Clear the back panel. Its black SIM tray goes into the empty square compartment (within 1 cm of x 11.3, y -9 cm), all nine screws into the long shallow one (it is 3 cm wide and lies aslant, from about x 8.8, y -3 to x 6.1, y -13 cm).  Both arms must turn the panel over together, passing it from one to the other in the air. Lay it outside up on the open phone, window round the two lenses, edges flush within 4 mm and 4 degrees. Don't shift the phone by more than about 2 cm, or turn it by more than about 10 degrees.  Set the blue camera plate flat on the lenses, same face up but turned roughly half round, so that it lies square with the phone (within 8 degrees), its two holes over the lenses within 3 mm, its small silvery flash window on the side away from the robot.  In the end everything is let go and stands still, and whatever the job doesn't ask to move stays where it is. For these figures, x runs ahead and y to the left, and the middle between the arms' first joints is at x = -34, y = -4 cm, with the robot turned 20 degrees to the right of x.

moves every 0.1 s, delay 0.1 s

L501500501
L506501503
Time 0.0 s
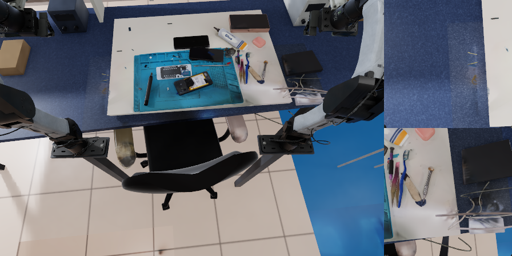C567 R606632391500590543600501498093 L381630387498589546600502502092

L512502507499501500500
L520504512
L526506516498500500500
L533505518498499500500
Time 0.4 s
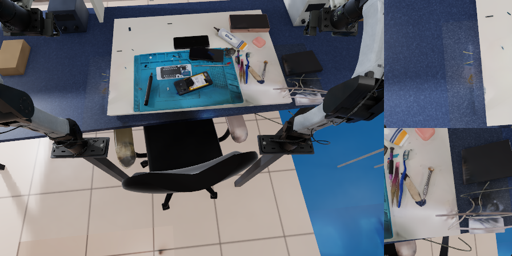C567 R606632391500590543600501498093 L386631389499589545600502498092

L540505519
L546502520501497501500
L552500518503496501500
L558499515504495502500
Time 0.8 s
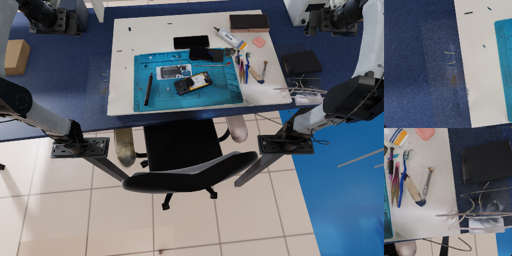C567 R606632391500590543600501498093 L402635394501592540600502492092

L563500511505495501500
L568500507507494501500
L571500501508494500500
L573499494510494499500
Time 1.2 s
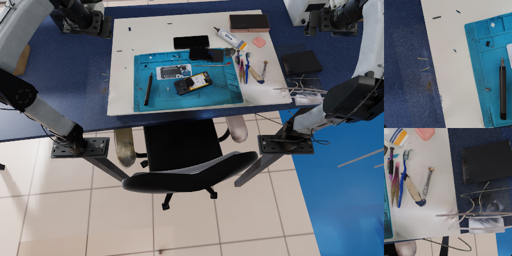C567 R606632391500590543600501498093 L426639396500591540599506487092

L573498487511494498500
L571497481512495496500
L568497477512495495500
L563497473512495494500
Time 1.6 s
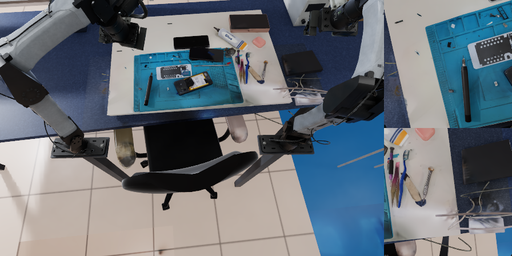C567 R606632391500590543600501498093 L452642388501589546598507483092

L558496471512495493500
L552495470512495492500
L544494472511496491500
L536493476509496491500
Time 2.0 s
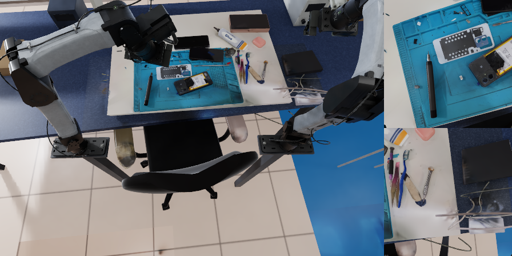C567 R606632391500590543600501498093 L472644376506584553598506480092

L526492483508496492500
L518492491506495493500
L511492499505495495500
L507492503504496496500
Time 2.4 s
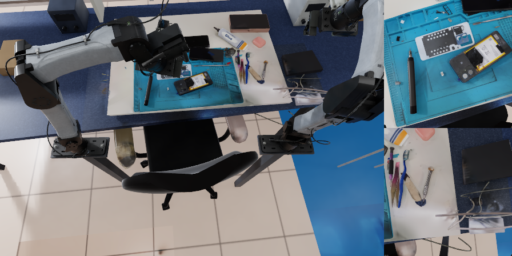C567 R606632391500590543600501498093 L479644369509582557598503480092

L505492503504497497500
L505492503503498497500
L505492502503498497500
L505492502503498497500
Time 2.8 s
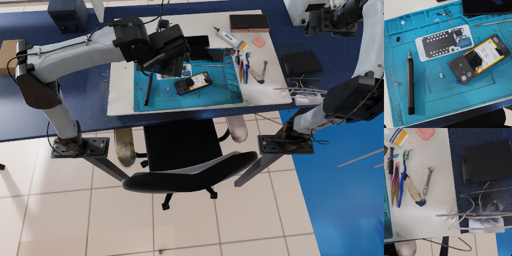C567 R606632391500590543600501498093 L480644369509581558598502482092

L503495501503499498500
L502497501
L501499501
hold
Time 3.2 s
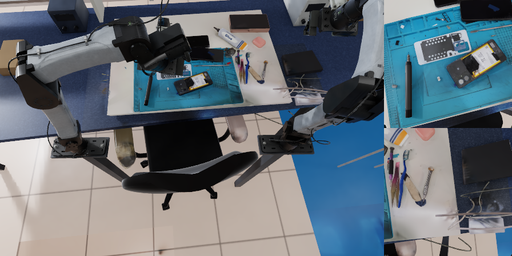C567 R606632391500590543600501498093 L481642369510579560599501483092

hold
hold
hold
L501502501
L501504502499500500500
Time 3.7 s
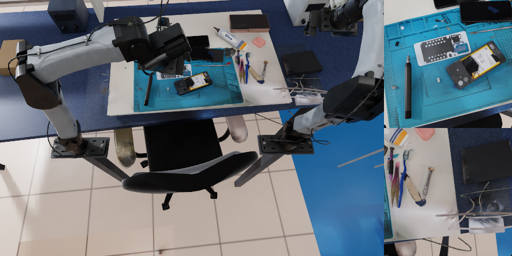C567 R606632391500590543600501498093 L481642370510579561599500484092

L502508505498499501500
L502514507497498502500
L505520511496498501492
L505522515496497500492
